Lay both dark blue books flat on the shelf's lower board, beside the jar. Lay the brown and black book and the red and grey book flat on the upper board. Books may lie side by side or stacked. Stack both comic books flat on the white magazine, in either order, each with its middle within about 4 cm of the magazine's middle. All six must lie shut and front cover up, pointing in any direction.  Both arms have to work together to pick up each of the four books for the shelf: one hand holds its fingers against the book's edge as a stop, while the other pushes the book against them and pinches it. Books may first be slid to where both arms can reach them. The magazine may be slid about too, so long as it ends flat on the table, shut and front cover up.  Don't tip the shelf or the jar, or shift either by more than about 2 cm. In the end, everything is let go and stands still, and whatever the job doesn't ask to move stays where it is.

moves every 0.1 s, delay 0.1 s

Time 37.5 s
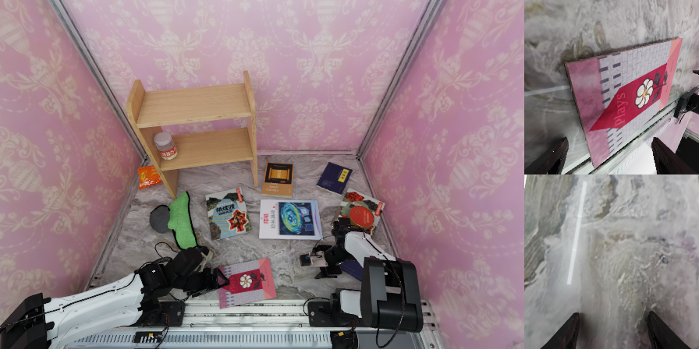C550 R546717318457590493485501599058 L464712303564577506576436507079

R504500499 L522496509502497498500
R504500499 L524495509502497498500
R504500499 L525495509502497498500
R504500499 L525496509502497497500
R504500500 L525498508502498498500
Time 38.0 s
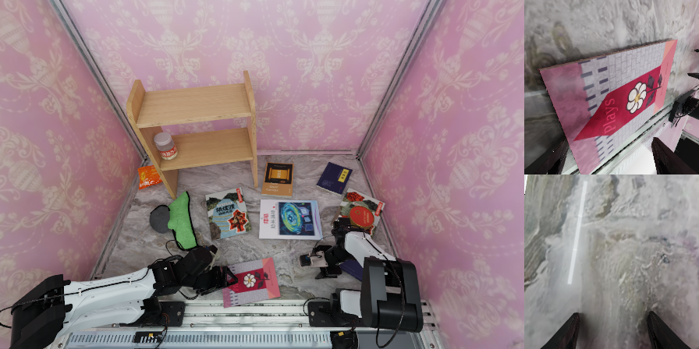C550 R546717317457590493485501599058 L472712305565576506576435507079

R504500499 L525499508501498497500
R504500499 L526500508501498497491
R504500500 L526501507501497497491
R504500500 L526502506501497497490
R504500500 L526501507501497497495
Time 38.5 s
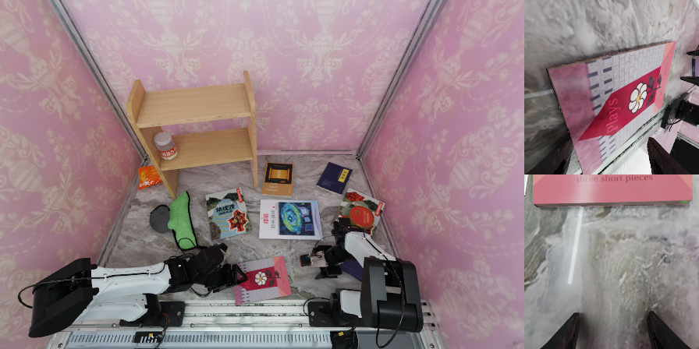C550 R546717317457590492485501599058 L481712307567574506573432506068

R500500500500500500500 L500500500500500500500
L500500500
L494501498
L496502498
L497502499
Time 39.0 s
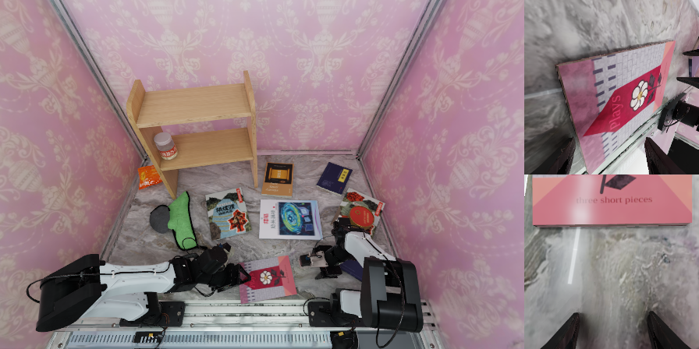C550 R546717317457590492485501599058 L483712307568573506573432506066

L497502499
L497502499
L497501499
R501502498500500499500 L496501499500501499489
R501504496500500498500 L495502498500503498489
R501504496 L493505498500503498494
R502504496500501497500 L495506499500502499500
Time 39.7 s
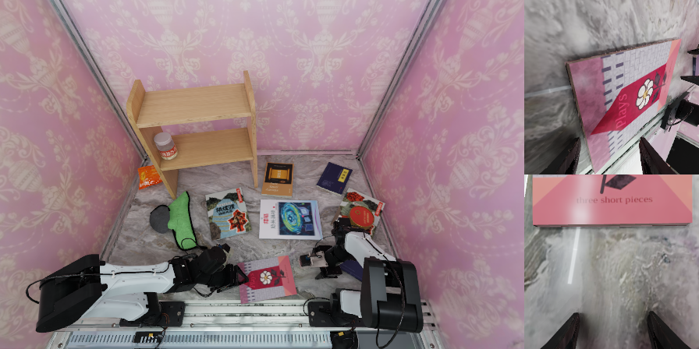C550 R546717317457590493485501599058 L481714306568573504573432506055

R502505496 L492511498500501501500
R502505496 L489516497499500504500
R501505496 L485519496498499506500
R501505495 L482523495496498509500
R501505494 L487519497497498509500
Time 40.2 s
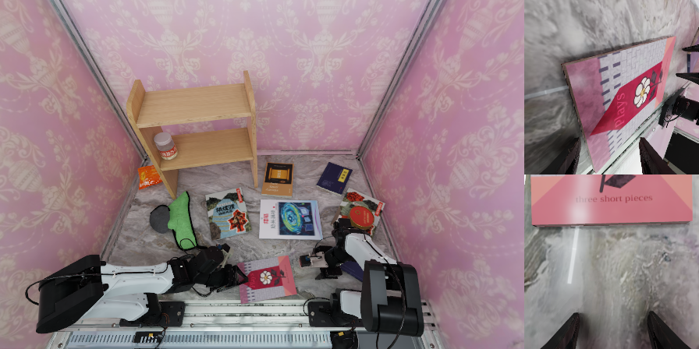C550 R546717317458590494487500599058 L481713306571570504570429504055

R501505493498499497500 L492514498498497508500
R501503493498499498500 L496512500498497507500
R501502493497499498500 L500511503499496506500
R501502494497499498500 L506510504500496505500
R501502494497499498500 L511509504500496504500
